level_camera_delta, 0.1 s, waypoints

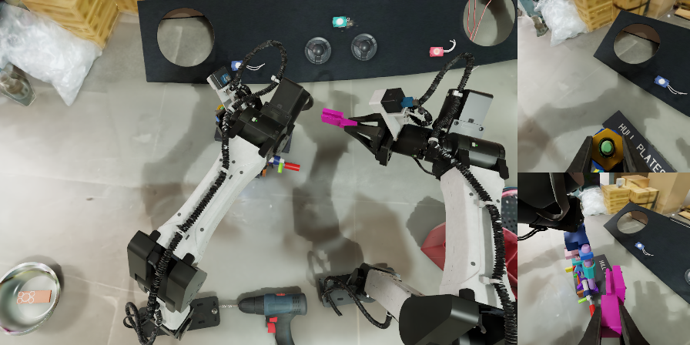R 189 534 273, -81 36 46, 49 1 87, 16. L -77 570 329, -56 54 63, 76 2 65, 27. Camera 829, 0 95 31, 100 0 0

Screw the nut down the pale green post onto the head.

R500500500500499500484 L500500500500500500493
